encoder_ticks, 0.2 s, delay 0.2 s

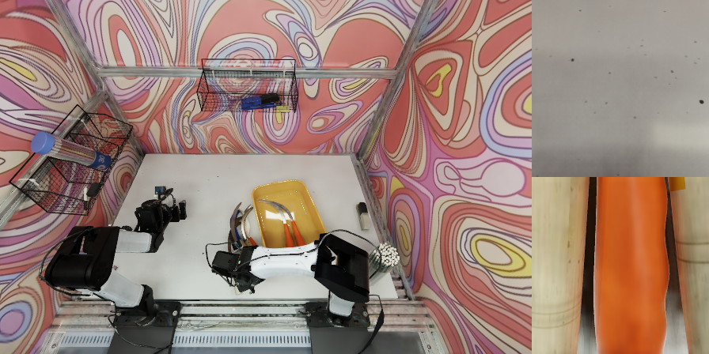R joints 75 98 59 -48 11 47, 107 -26 48, 20 -1 -98, 45 -89 10, 30. L joints -1 89 22 41 -3 -1, 383 307 85, 89 4 -45, 4 -100 0, 93. Camera -139 -72 883, 64 0 -77, 0 -100 0
2900,3159,2714,1501,2172,2581,30,2035,3066,2296,2518,2011,2040,93

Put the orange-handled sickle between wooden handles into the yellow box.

2895,3156,2701,1516,2173,2580,29,2035,3066,2296,2518,2011,2040,93
